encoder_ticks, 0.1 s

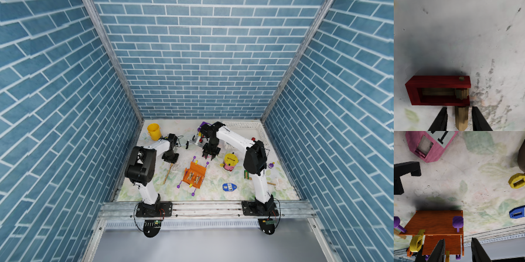R joints 40 123 113 -86 -15 66, 271 -16 115, -26 14 -96, -45 -89 -1, 33. L joints -13 101 60 -47 0 2, 294 239 20, 4 0 -100, -26 -97 -1, 30. Camera -138 74 864, 65 -1 -76, -1 -100 1
2499,3453,3332,1074,1875,2795,33,1899,3197,2733,1510,2046,2074,30

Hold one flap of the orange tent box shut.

2499,3453,3332,1074,1875,2795,33,1892,3303,2873,1321,2046,2067,30
